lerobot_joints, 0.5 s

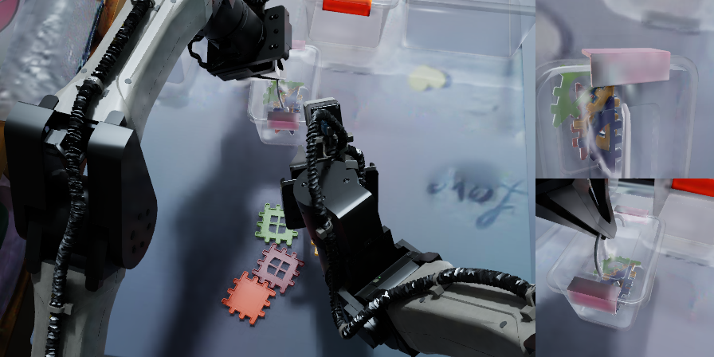R joints 40 96 38 33 26 11, 381 -15 109, 91 17 -39, 19 -98 1, 28. L joints -15 141 134 -67 20 -17, 506 32 101, 17 -40 -90, -7 -91 40, 6. Camera 22 6 726, 46 5 -88, 3 -100 -4
{"right_j1.pos": 39.5, "right_j2.pos": 96.5, "right_j3.pos": 37.6, "right_j4.pos": 33.5, "right_j5.pos": 26.1, "right_j6.pos": 11.1, "right_grip.pos": 30, "left_j1.pos": -15.0, "left_j2.pos": 140.6, "left_j3.pos": 134.0, "left_j4.pos": -66.9, "left_j5.pos": 20.1, "left_j6.pos": -16.6, "left_grip.pos": 6}

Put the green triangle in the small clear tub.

{"right_j1.pos": 39.5, "right_j2.pos": 96.5, "right_j3.pos": 37.6, "right_j4.pos": 33.5, "right_j5.pos": 26.1, "right_j6.pos": 11.1, "right_grip.pos": 30, "left_j1.pos": -14.8, "left_j2.pos": 140.5, "left_j3.pos": 133.1, "left_j4.pos": -66.0, "left_j5.pos": 20.8, "left_j6.pos": -16.0, "left_grip.pos": 2}
